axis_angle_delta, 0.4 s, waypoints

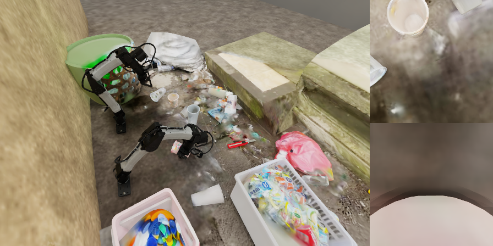R 394 -144 23, -24 21 -95, -64 -77 -1, 94. L 275 273 317, 47 -1 -88, 0 -100 1, 94. Camera 251 -718 1034, 17 62 -77, 96 -27 0

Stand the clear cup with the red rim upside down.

right position: -0.2 0.0 0.2; rotation: 0.53 0.85 0.00 1.0; gripper: 9.4
left position: 0.0 0.0 0.0
